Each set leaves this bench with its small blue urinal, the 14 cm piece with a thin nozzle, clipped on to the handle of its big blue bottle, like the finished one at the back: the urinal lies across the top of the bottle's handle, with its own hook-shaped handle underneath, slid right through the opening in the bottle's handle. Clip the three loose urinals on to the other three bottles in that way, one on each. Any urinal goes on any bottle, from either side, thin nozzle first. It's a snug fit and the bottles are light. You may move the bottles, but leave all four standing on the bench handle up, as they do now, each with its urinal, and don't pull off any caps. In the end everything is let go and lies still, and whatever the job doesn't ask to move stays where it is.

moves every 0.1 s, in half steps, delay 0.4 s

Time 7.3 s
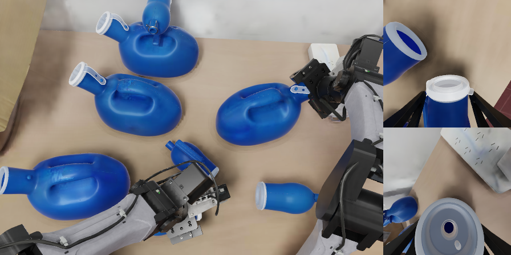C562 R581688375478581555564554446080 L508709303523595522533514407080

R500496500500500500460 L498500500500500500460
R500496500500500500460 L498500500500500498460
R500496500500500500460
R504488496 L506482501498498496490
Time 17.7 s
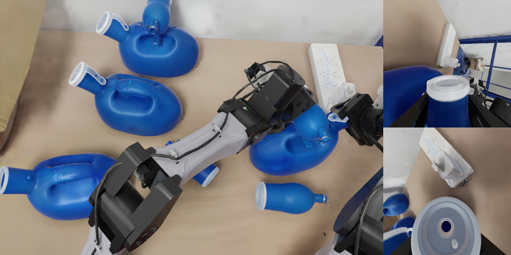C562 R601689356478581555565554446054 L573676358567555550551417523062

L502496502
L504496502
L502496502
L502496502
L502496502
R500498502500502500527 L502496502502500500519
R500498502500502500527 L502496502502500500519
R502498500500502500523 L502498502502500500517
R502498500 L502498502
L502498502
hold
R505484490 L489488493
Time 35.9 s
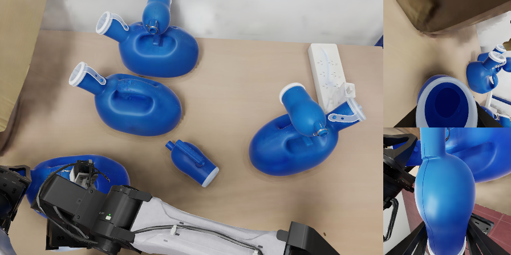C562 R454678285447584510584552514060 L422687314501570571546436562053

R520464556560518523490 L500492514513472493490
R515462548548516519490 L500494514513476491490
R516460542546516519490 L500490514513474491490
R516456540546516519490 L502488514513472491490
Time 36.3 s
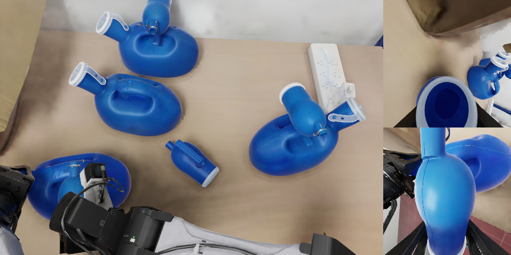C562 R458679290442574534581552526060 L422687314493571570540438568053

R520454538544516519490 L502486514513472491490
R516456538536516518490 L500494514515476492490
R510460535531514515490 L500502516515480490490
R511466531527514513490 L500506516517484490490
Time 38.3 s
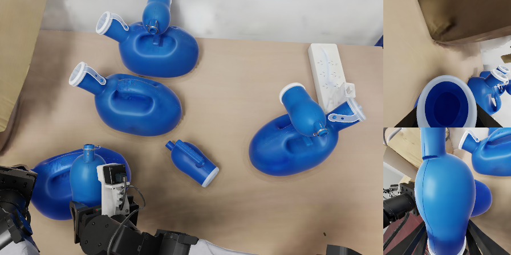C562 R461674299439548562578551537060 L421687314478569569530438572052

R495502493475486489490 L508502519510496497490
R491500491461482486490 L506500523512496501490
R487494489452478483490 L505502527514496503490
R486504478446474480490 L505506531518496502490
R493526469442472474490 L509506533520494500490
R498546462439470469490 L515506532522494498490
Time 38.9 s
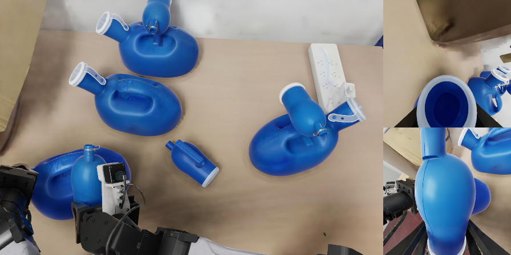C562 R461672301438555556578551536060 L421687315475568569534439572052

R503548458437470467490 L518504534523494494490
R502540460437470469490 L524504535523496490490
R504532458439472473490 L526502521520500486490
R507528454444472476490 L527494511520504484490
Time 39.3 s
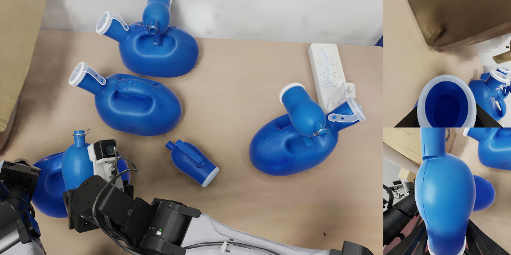C562 R459669301437567541578553533060 L420686318469563571538439570052

R511528453450474479490 L528492503518506482490
R511524457462480482490 L528494503516508482490
R508522467467484484490 L527500507516508482490
R505518474471486487490 L529506509516508482490
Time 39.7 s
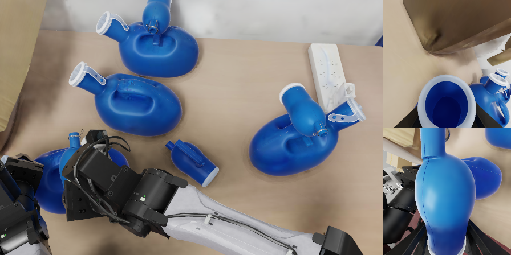C562 R459671300442579518581552528060 L419686320465559573540439568052

R502516484471488489490 L529512511516510482490
R501516486473488489490 L529514511514510481490
R504516484477490491490 L529514511514510481490
R504514482481492492490 L529510513512510481490
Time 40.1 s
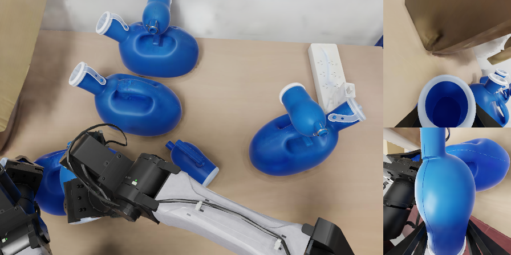C562 R459672297446584506582551527060 L419686319464558573539438568052

R504512482483492494490 L529510511512510481490
R502512484485494494490 L529512511512510481490
R501510486485494494490 L531510511512510481490
R501510486487496495490 L531510511512508481490
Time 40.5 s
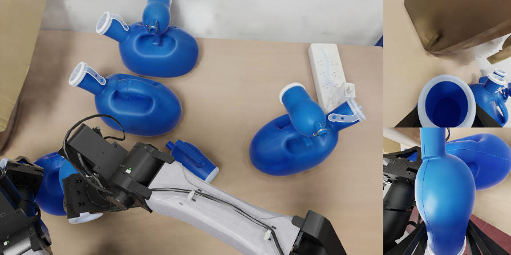C562 R459673297447585501582551526060 L419686319464556574540437567052

R503508488490496495490 L531510511510508481490
R503504492494498497490 L531512511510508481490
L529514509510508479490
L527512509510508481490
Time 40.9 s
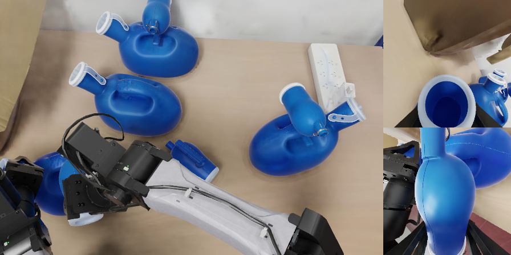C562 R459674296449586496582551526060 L419686319464556575540437566052

L529512511510508481490
L531512511510508479490
R498500498 L525510507506508481529
R498500496 L520508502502506482529
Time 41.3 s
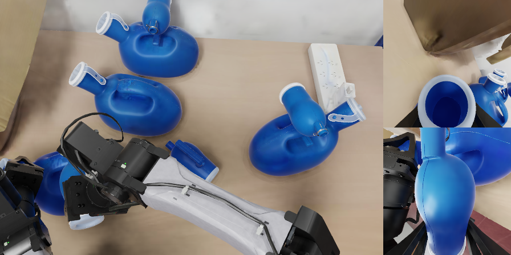C562 R459674295450586493583551525060 L419686319464556575540437566052

R496500485500504500490 L513506491490504479525
R495500475 L503492488484504478500
R493502469500508500490 L507478493485506472500
R493502467502508500490 L516470500489508469500
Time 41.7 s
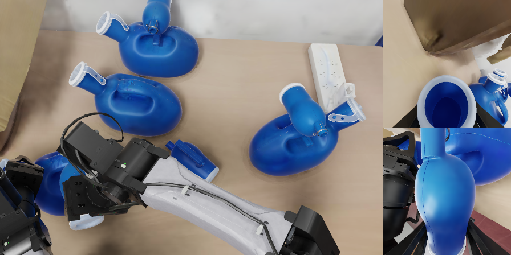C562 R459674295450586493583550525060 L420688318465558573539438568079

R497502474504508500490 L526478505497510470500
R498498482506510503490 L532482505499508468500
R497492488508510505490 L532484505501508468500
R498490486510510505490 L532484505500508466500
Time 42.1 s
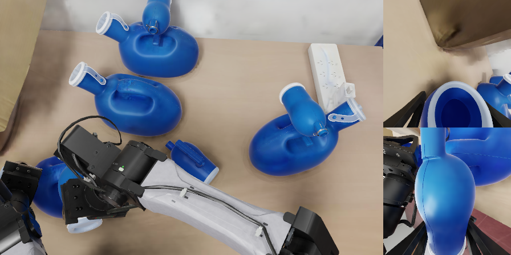C562 R458675290451586491583550523060 L417691313469573561534448579080

R497486488510510505490 L529484507503506468500
R497484488509510507490 L529484509503506468500
R499484488509510507490 L529484507501504468500
R501484492509508507490 L527482511505504472500
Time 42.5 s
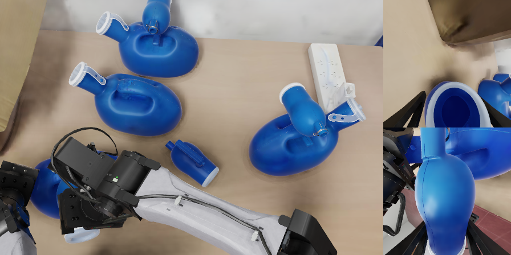C562 R458676288452587490584549521060 L418691311475579557531451582080

R500484496509508507490 L527480515509502477500
R500484500509506507490 L524480517512502481500
R502486500509506507490 L522478518514502483500
R502486500510506505490 L520476520516502484500
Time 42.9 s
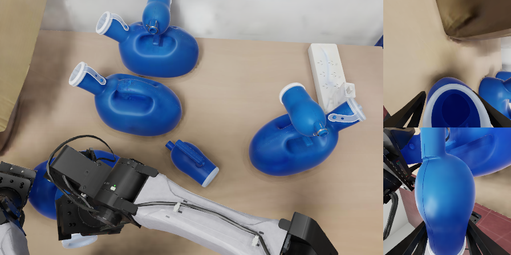C562 R457676286452587491585549520060 L419691310482584552528454584080

R502486498510504505490 L520476520516500484500
R502484500508504505490 L516476522516500486500
R500490502506502505490 L512478521513500489500
R500498504 L506482517511500491500
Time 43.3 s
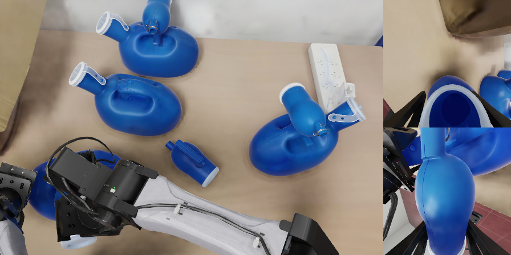C562 R457676286451587493585549519060 L421692309485584551528454584080

R500504502 L505490511509500495500
L503496506
hold
hold
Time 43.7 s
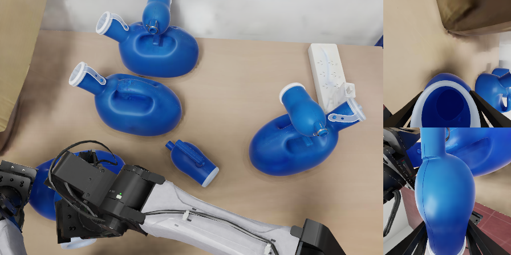C562 R457674286449586496584551520060 L422689311488583555526449582080

hold
hold
hold
hold
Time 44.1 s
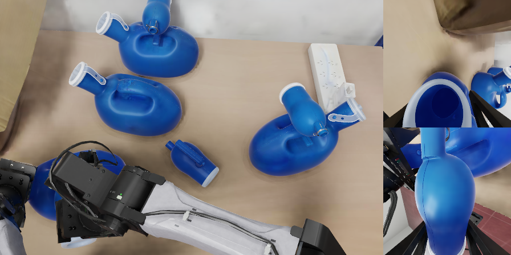C562 R457674286449586497584551520060 L423689312490582556524447581080

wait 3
R502502504500496500490 L496500496500496502500
R501502510500490500490 L497502488500490500500
R502502516500486500490 L496502481500486500500
R502504518500482498490 L494504477498482502500
R502504516498484498490 L492506479498484502500
R499504510496488498490 L494508481496488500500
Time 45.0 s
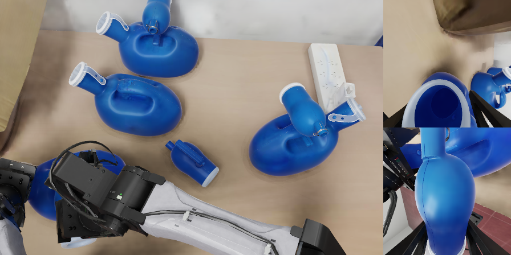C562 R457674286449586497584551521060 L423688312489582557524447581080

R498504502496490498490 L496510485496490500500
R498502502494494497490 L495508487496492500500
R498502504494496497490 L497508488496494500500
R498502504494496497490 L497508490496496500500
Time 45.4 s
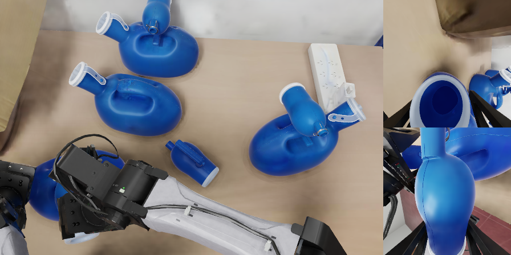C562 R458674288449586496582551526060 L423688311486580558520445581080

R498504504 L499508490
L499506492
L501504494
L502502496
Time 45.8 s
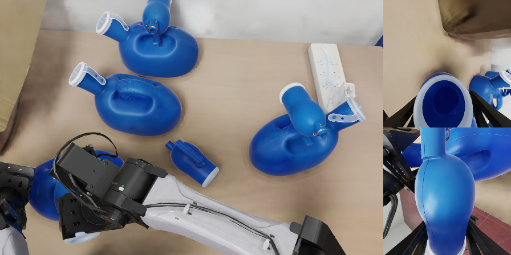C562 R458674288449586494582551527060 L422688310485581557518445582080

L502502498
L504502498
L504502498
L504502498
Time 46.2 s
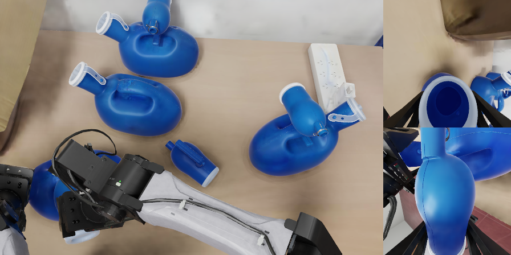C562 R458675288450586492582550528060 L422688309484581556518446582080

hold
hold
hold
hold
hold
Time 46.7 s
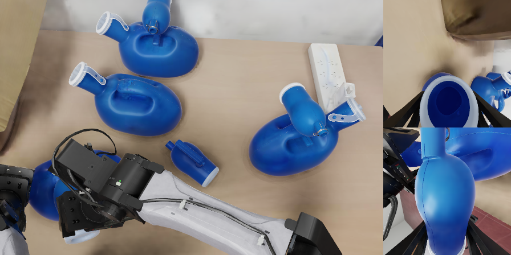C562 R458675288450586492582550528060 L422689309485581556517446583080

L500500500500500500460
L500500500500500500460
L500500500500500500460
L500502498498502502460
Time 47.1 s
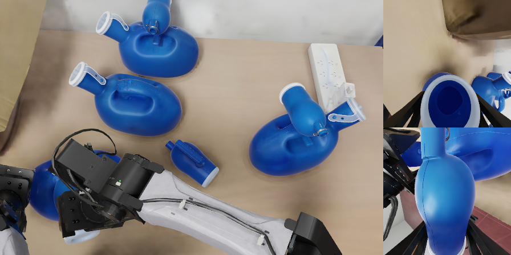C562 R458675288450586492582550528060 L422689309485582556517447583070

L500502498498500502460
L500502498498500500460
R497500506
R495500513
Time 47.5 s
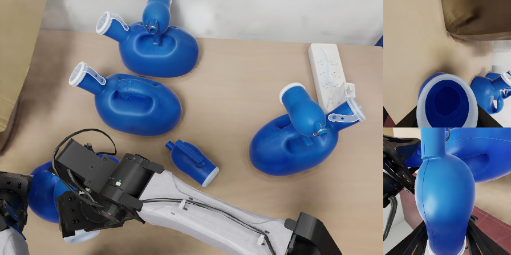C562 R458675288450586492582550528060 L422688309485581557517446582053

R489498527
R486498537
R486496539
R488498535
R491496529
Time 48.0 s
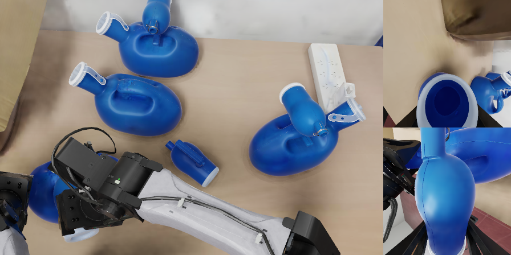C562 R457675291450586493582550527060 L422688309485581557517446582053

R493498529
R495500526
R496500522
R495502524502496496490
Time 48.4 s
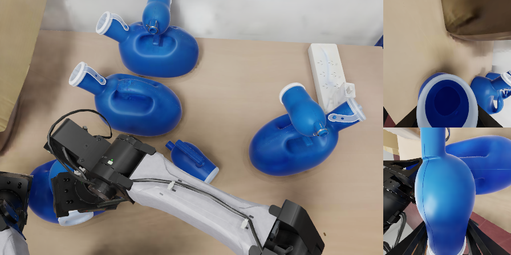C562 R453673299448585494582552526060 L422688309485581557517446582053

R495502526
R495502524
R495506524514500503490
R495510524523500509490
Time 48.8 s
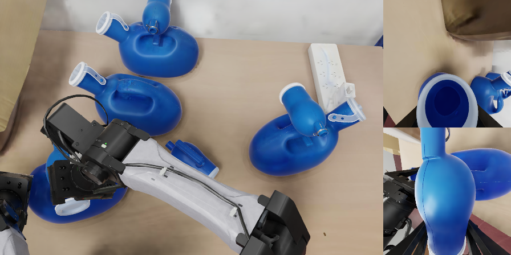C562 R452672302449586492582551526060 L422688309485581557517446582053

R496512522527500509490
R498512520529500509490
R498512520531502507490
R500510516526502505490
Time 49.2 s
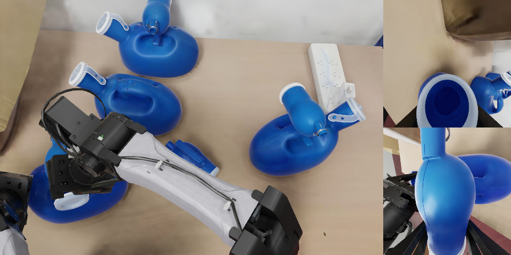C562 R451673304448585494581552529060 L422688309484581556517446582053

R504506515520504502490
R504504515518504500490
R503504512516504500490
R505504511514504500490
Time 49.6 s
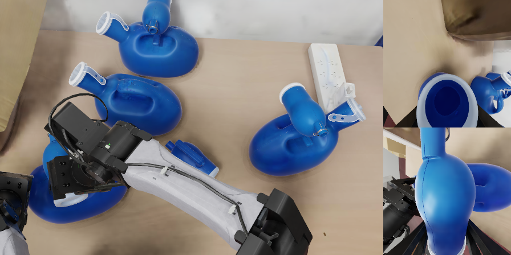C562 R450674305444583500578553533060 L422688309484581556517446582053

R505502511514504500490
R505502511512502497490
R503502510510502497490
R503500510506502499490
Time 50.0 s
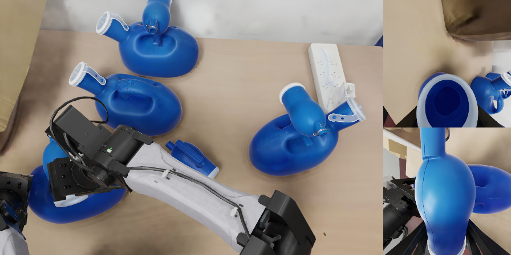C562 R450675306443582501578553534060 L422688309485581556517446582053

R505500511
R503500510
R503500510
R503498510502504498520 L500500500500500502528
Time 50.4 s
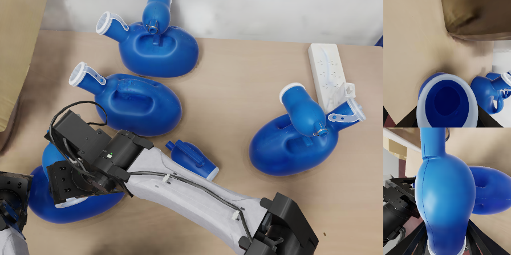C562 R450675305444583504578551536060 L422688309485581556517446582053

R503500510502504498520 L500500500500500502528
R503500510502504498518 L498500500500500502524
R499500492494498501500 L503496508506502499500
R500502482492494501500 L505494511508504497500
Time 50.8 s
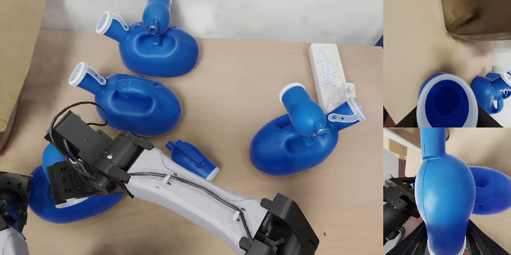C562 R450675305444582505578551537061 L422688309484581556517446583055

R500502482492494501500 L505494511508504497500
R498500482492494501500 L503494510506502499500
R510486481492496501500 L508478499506502499500
R522470478492496501500 L507462487506502499500
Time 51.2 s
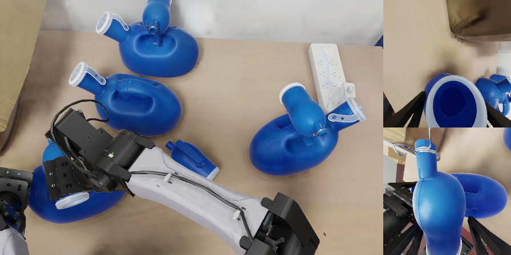C562 R451675309445583511579549537079 L421689307483583553516450585079

R551448479494494497500 L519424472
R577426478499492494500 L530388463504502500500
R586436485503492488500 L538384482502506504500
R585458491508490485500 L546404499496508502500
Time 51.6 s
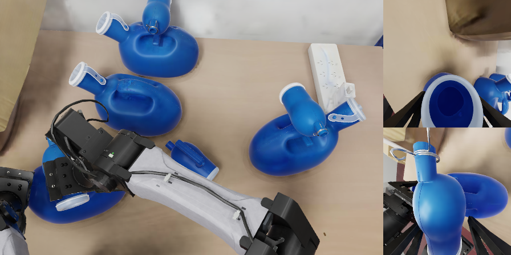C562 R451675308445583509579549536079 L422689307484583554517449584079

R579486496512490479500 L547430511492508499500
R557498496510492483500 L532462503490500497500
R555510498510492479500 L513464513490496501500
R556516500511494477500 L503462528490496503500
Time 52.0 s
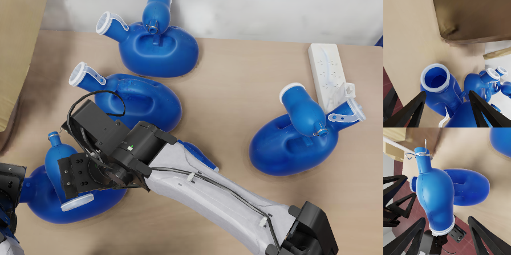C562 R462668308448585508581546538079 L425670307482579559523445580079

R564522505511494475500 L501444548491498507500
R552514504508496481500 L496454534495496506500
R548518505510496479500 L500460534495494508500
R546524507512494479500 L506460539495494508500
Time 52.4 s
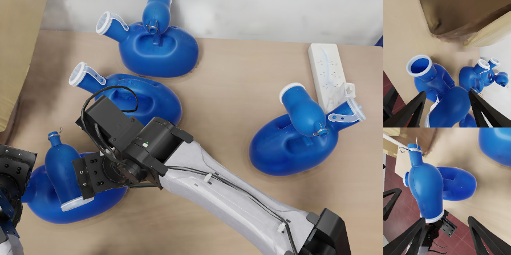C562 R469669308454588510582538543079 L431662311486580558529447580079

R549534507513494475500 L512448558497498510500
R542522506510496479500 L502462540497494508500
R539518510512496481500 L506468539497492508500
R541522512512496479500 L513470544495494510500
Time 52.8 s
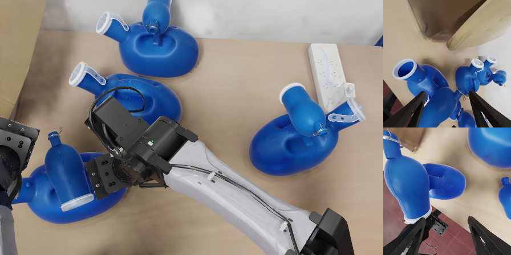C562 R474673310462592513584528546079 L432656320486581557534450580079

R547534513513496475500 L524464561495498512500
R537522512510496481500 L511474543497494508500
R537522514512496479500 L514484540497492508500
R536524518514496479500 L521490545495492510500
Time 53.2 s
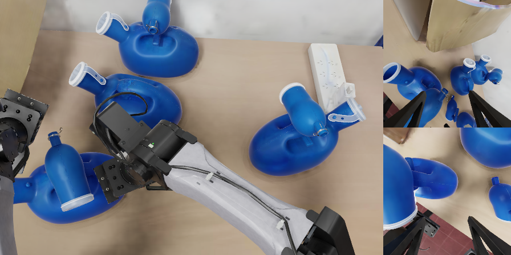C562 R480678311472595516585517550079 L436649331485581557540452578079

R544534519515496475500 L536488562497496512500
R534524518512496481500 L521494547497492508500
R532522520512496481500 L516508538497490508500
R530526521514496481500 L520516542499490508500
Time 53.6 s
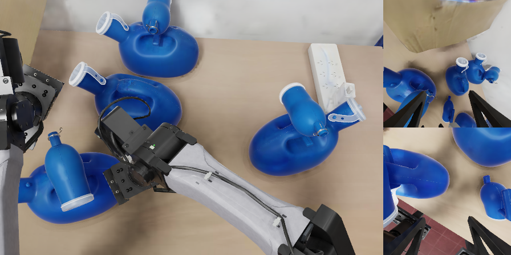C562 R484682313479596519585509552079 L441647338484581556543455578079

R536536522514496477500 L534522558499494508500
R530530517512496481500 L523516549501492506500
R528524521512496481500 L514520554506490505500
R528526521512496481500 L510524555508490505500
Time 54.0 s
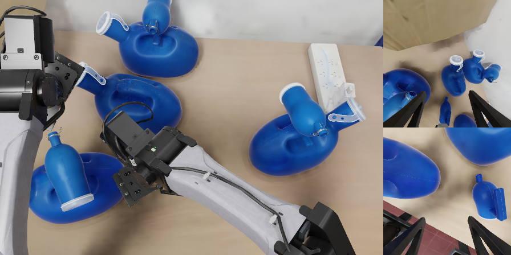C562 R489686315486597522584499554079 L447649345483582554547459578079

R534532522511496477500 L515540566508492505500
R529528515508498481500 L510534555506494505500
R525526515508498481500 L502544553504494502500
R523528514508498481500 L495548548504494502500
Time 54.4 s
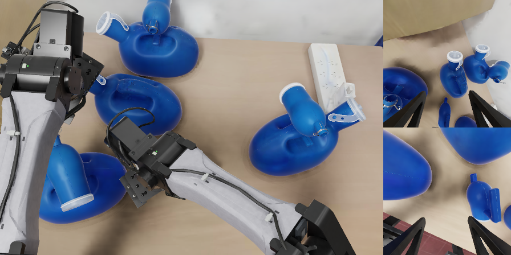C562 R493690317494596527582490556079 L453656353482584551548462579079

R525530513506498481500 L495556546502494502500
R523530513506500483500 L494556542502494502500
R521526510504500484500 L494544538502494500500
R519524510503500486500 L491534531504494500500
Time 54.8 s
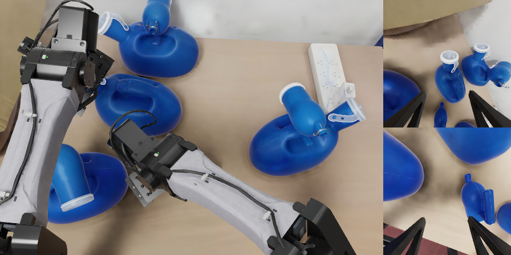C562 R496692318499595530580483557079 L455662360483584551549462579079

R515524508503500486500 L491528529504494500500
R515524506501500488500 L491528523
R514524503501500488500 L492528521
R514524503501500488500 L490530517
